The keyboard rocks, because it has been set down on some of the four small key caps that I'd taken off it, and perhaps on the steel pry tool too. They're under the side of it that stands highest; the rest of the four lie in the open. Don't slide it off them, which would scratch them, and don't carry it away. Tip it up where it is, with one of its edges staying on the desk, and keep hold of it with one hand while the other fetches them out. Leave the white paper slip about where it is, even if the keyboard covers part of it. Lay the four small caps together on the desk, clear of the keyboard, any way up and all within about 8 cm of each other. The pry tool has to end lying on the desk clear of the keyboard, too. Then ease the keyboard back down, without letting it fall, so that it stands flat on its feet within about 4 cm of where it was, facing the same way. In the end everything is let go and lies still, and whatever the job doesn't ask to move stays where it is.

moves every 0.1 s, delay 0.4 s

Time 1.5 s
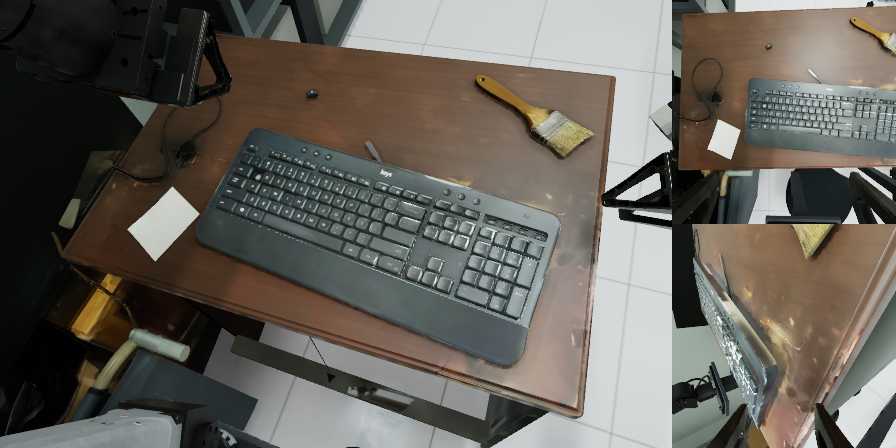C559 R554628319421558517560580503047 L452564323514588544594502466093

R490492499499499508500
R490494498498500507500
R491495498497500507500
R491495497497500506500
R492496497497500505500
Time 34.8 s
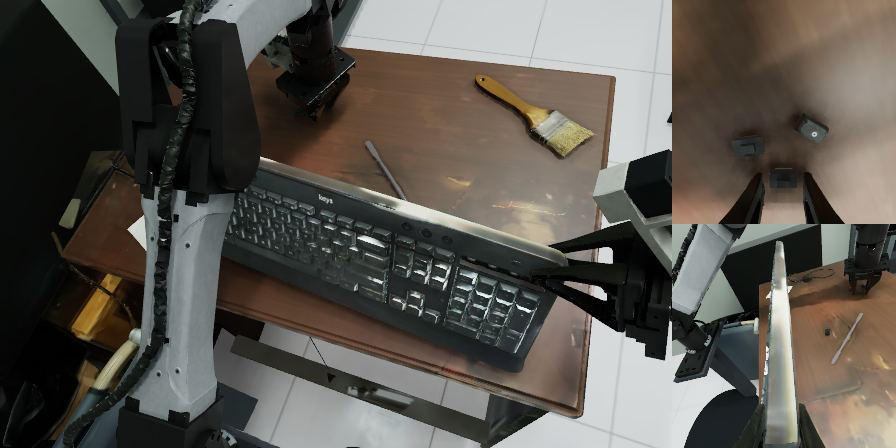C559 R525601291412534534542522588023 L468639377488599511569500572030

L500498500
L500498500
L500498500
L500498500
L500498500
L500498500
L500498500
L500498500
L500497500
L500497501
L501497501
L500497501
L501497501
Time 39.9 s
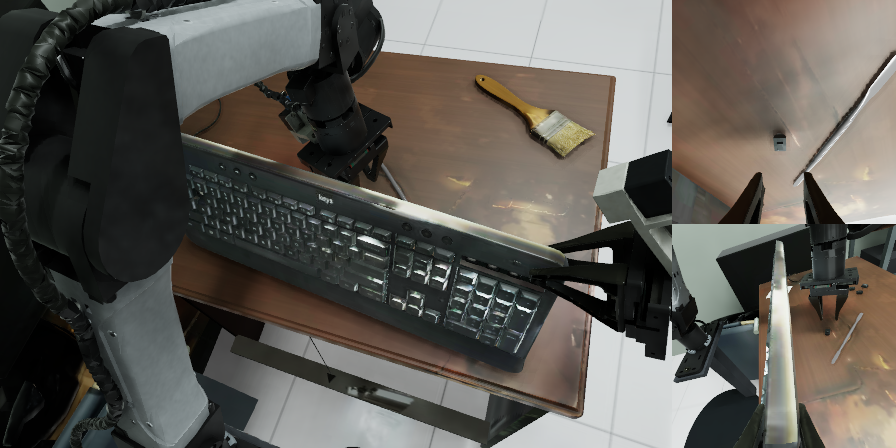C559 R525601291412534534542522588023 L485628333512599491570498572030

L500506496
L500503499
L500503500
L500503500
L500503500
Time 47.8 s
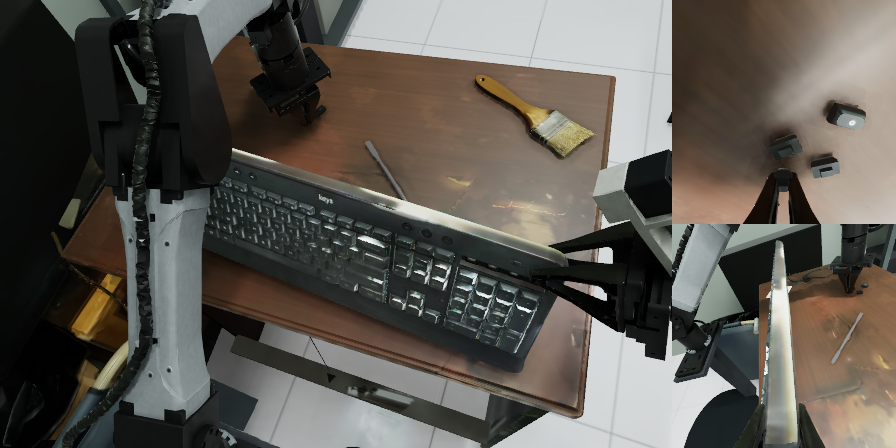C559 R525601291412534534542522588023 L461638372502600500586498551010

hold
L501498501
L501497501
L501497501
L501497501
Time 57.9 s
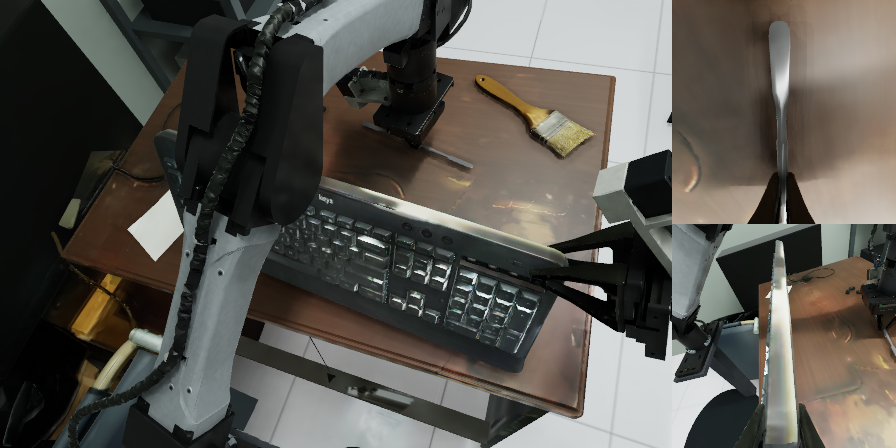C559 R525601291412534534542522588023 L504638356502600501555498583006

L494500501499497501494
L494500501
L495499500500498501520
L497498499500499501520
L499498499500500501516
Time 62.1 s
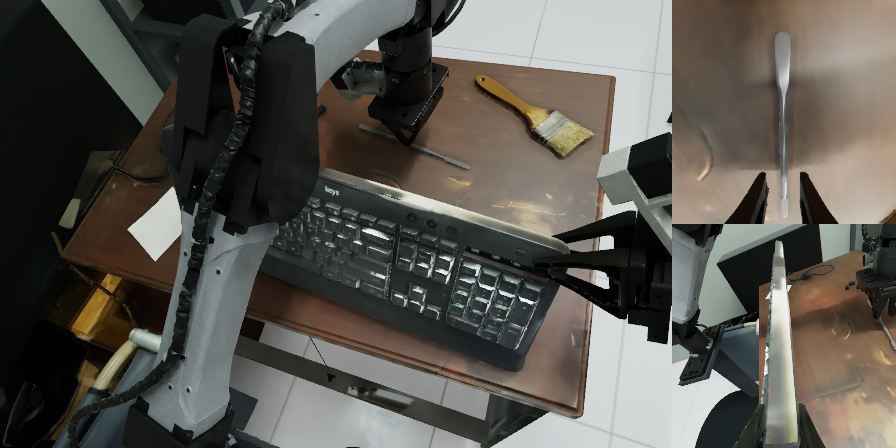C559 R527602294411533531542532585023 L502633357501600501553499585025

R509521519480499510500 L497473496507527504500
R509522518481499509500 L496476495507527504505
R508523517481500508500 L494480495507527505505
R508525515485504502500 L495482496508527505506
R507526514489507497500 L496483498509528504500
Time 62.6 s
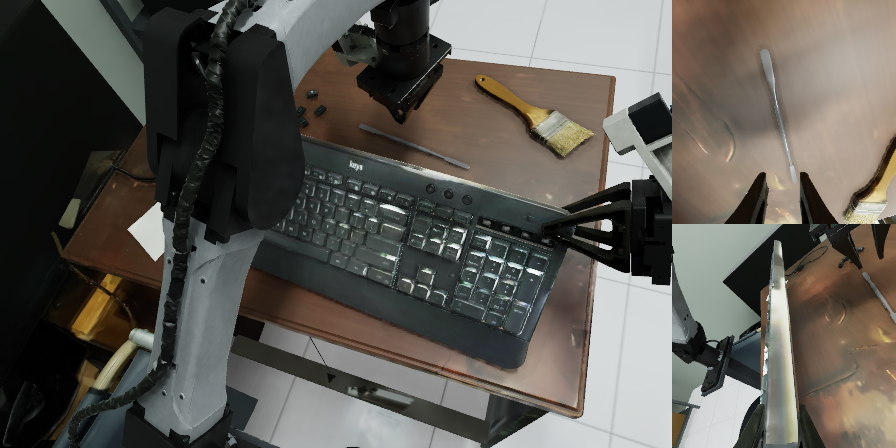C559 R532609305407529523536559572023 L501620356500600508570494571025

R508529514490510492500 L497482499509528504505
R509533515489511490505 L497480500510528503500
R510533513485510489506 L497479501510528503505
R510532513482509488500 L497480500510528503500
R509531512478507488508 L497479501510527503505
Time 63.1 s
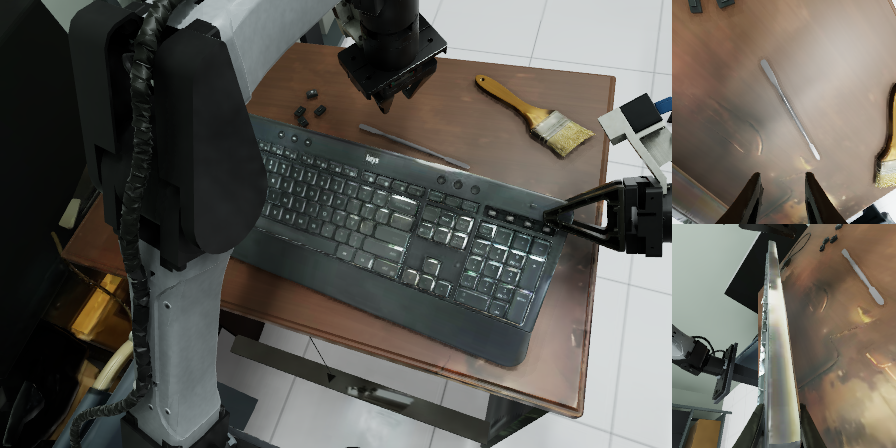C559 R535618312406528521535574557024 L497610352499599515589494546033

R509533509475506490500 L497480501510527503500
R508532506475505492509 L496480502510527503505
R506527502475505495500 L496480502510527503500
R505520498477504497500 L497481502509526503505
R504514498479503498500 L497482503509525503500
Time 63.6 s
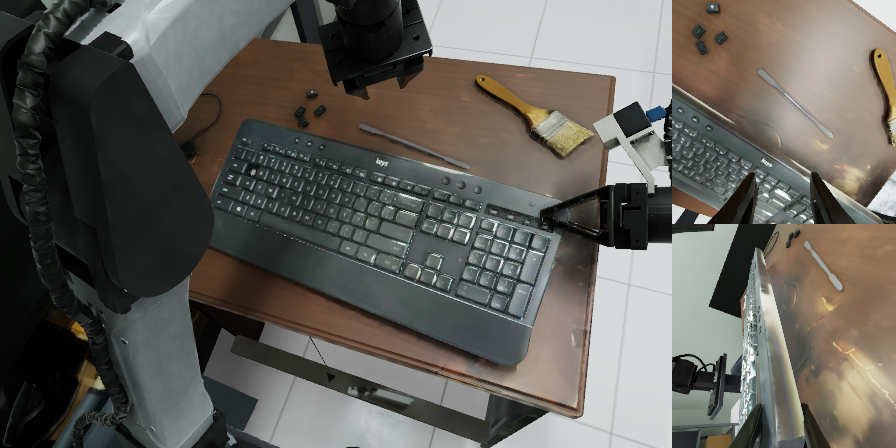C559 R537625316410536525544579542028 L493601349502597524599494515040

R503510497482503499508 L498486505507521502500
R502510495484503499500 L498490505506518501500
R500509492485503500500 L501495506505514500500
R499506492486503502500 L502498505503511499500
R498504492487503502514 L505500507503507498500
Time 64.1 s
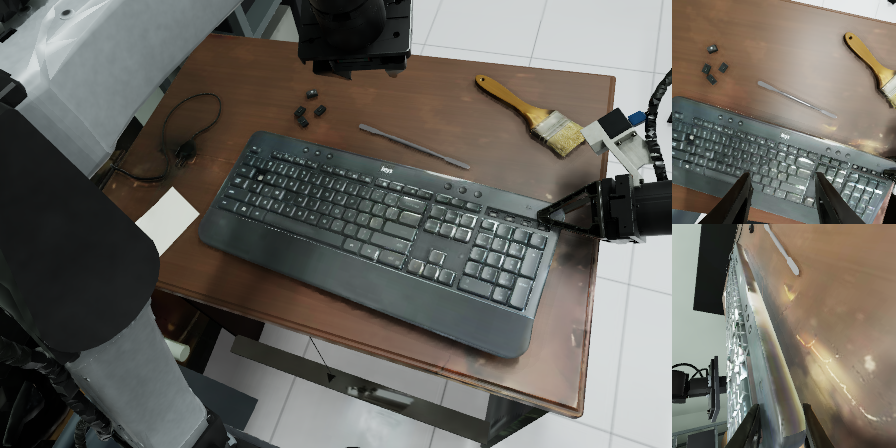C559 R538632319413545520549583528031 L490591346506595532599499484047

R498504492487503502500 L505502508502505498500
R499500493487503505496 L505503508502503497500
R501499493488503506491 L505502508502502497500
R503498494488503507500 L505502508502501497500
R504495493488503509505 L505502508502501497500
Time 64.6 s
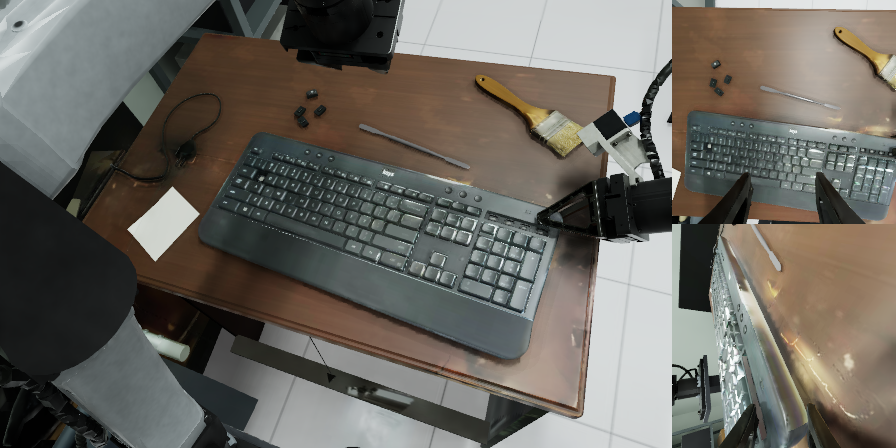C559 R539634319416551519554580526040 L488588345508594534596502471047

R504495492488503510507 L505502507502501497500
R504498489486503510505 L504502505
R504499487485503511500 L503502504
R506498487485503511500 L502501502
R507493487485503510500
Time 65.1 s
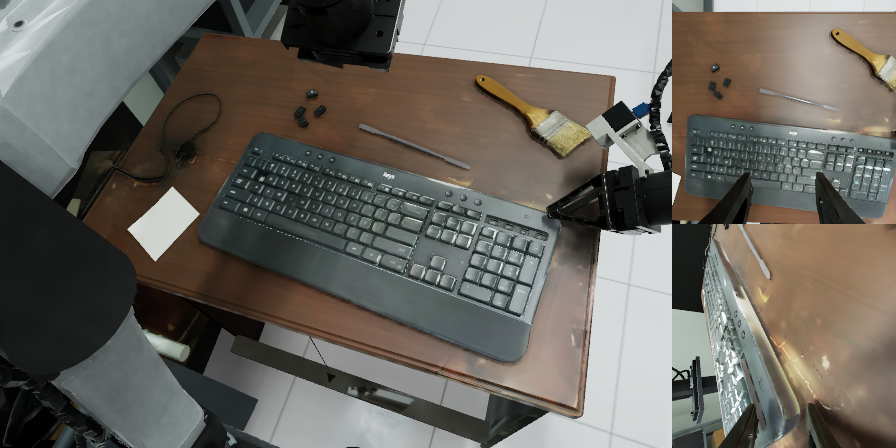C559 R543634322418554520558577527038 L489588346510593535595501470047

R507488487485503510500
R503477487485502510510
R499472486485502511510
R495471484484502511506
R492480482484503512500
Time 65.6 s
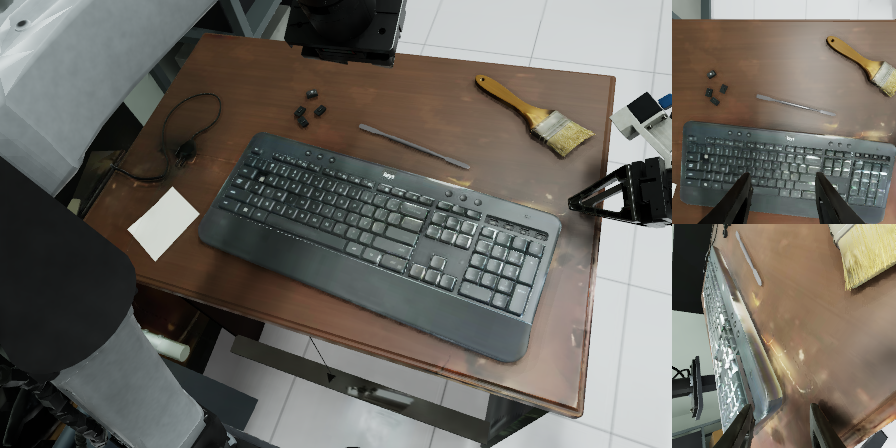C559 R550633323419554521558577527041 L490588347512593536595500469047

R492480483484503511507
R492479485485503511507
R494476488487503510500
R494477489488504510500
R493479488487504510500
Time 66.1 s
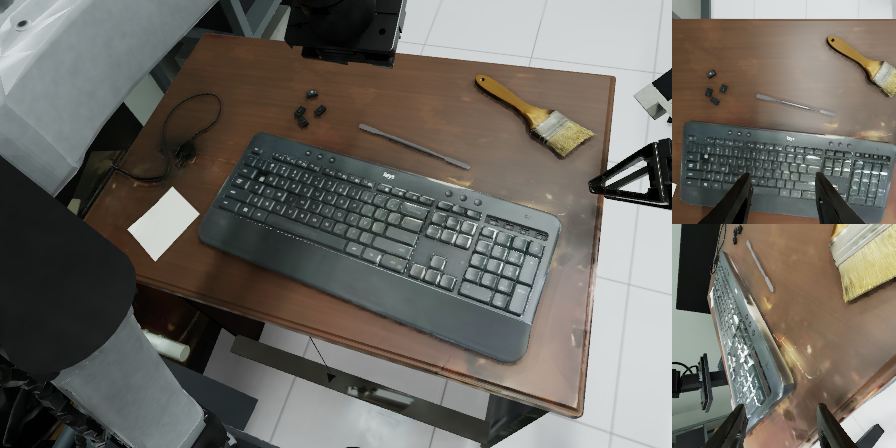C559 R553626323418554520558577527052 L490588347512593536595500469047

R493480488487504510500
R493478489488504510500
R494477489488503509500
R493478489488503509500
R493480489489504509500
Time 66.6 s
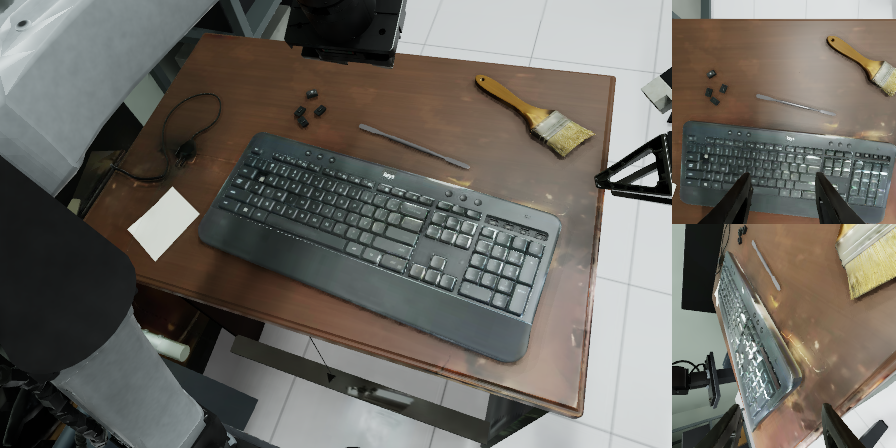C559 R554622323418554518557578525057 L490588347512593536595500469047

R491485488488504510500
R491487488488504510500
R491487488488504510500
R491487488488504510500
R491487488488504510500
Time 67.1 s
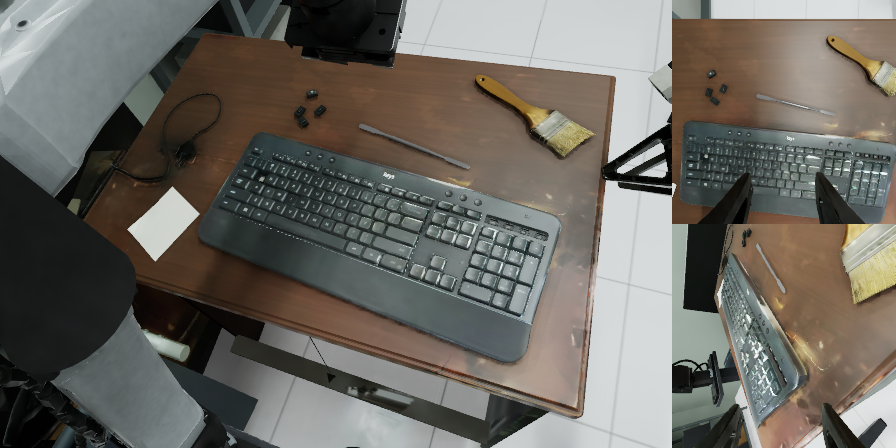C559 R555619323418554518557578526057 L490588347512593536595500469047

R492487489489504510500
R492489491491503508500
R494491493493502506500
R495494495495501504500
R497496497497501502500
R499498499
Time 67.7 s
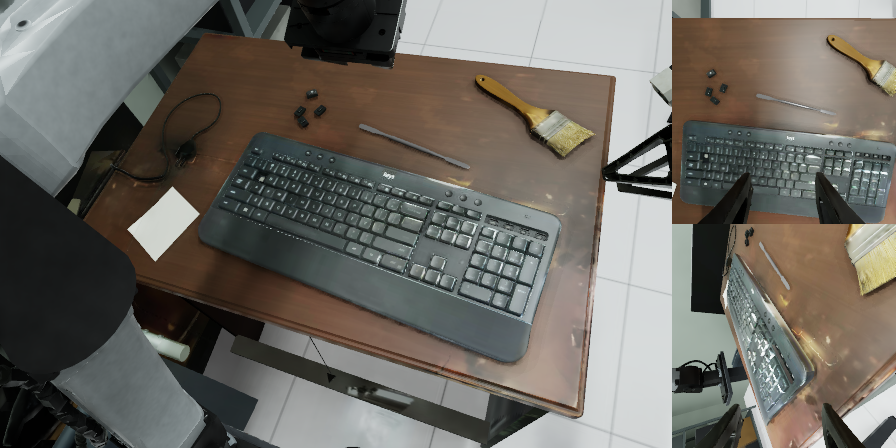C559 R554618322416552517554581520057 L490588347512593536595500469047

hold
hold
hold
hold
hold
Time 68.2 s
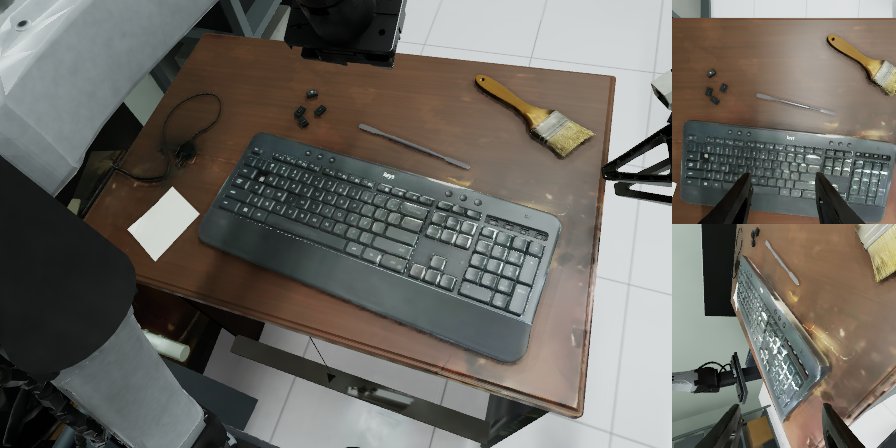C559 R552616320414549516551585514057 L490588347512593536595500469047

hold
hold
hold
hold
hold
hold
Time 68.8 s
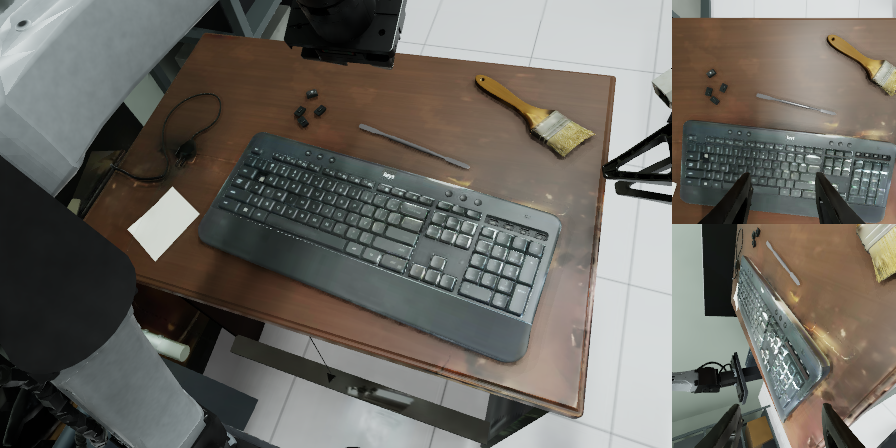C559 R552615320414549516551585514057 L490588347512593536595500469047

hold
hold
hold
hold
hold
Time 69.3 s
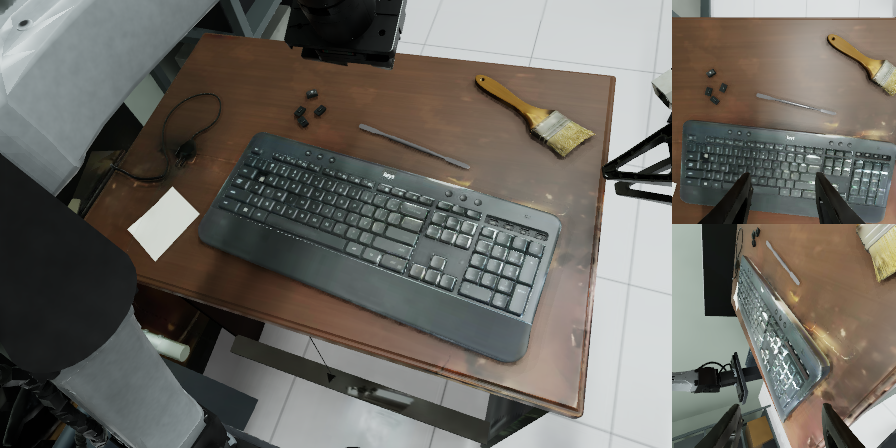C559 R552615320414549516551585514057 L490589347512593535595500469047

done
